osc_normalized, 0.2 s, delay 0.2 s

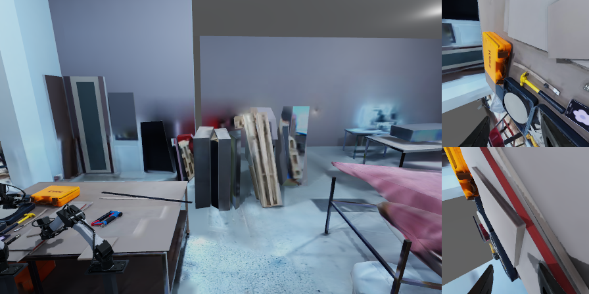R 292 265 72, 60 63 -48, -48 -20 -86, 46. L 346 455 286, 80 11 -59, -59 -10 -80, 54. Camera -1054 -956 1041, 97 -4 -24, -4 -100 0

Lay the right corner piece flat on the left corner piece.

[0.003, 0.000, 0.013, 0.003, -0.003, -0.001, -0.01, -0.001, 0.003, 0.007, 0.001, -0.005, 0.002, -0.19]
